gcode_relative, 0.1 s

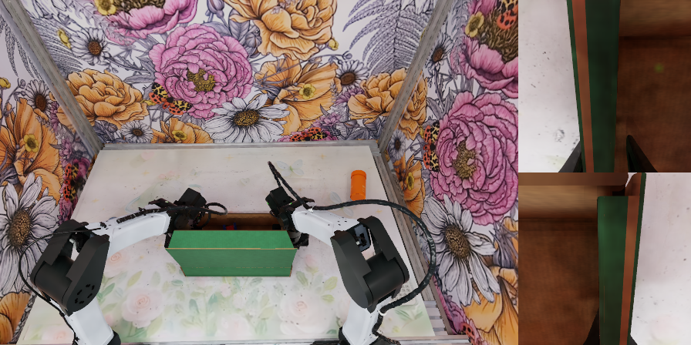R 302 -163 30, 15 -1 -99, -2 -100 1, 8. L 299 141 30, 13 -1 -99, -2 -100 1, 34. Camera -119 -69 897, 63 -1 -77, -2 -100 0

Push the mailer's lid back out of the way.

T1 G91 G1 X0.0 Y0.0 Z0.0 A0.0 B0.0 C0.0 S0.0
T2 G91 G1 X-1.0 Y0.9 Z3.6 A0.0 B0.3 C0.1 S33.9
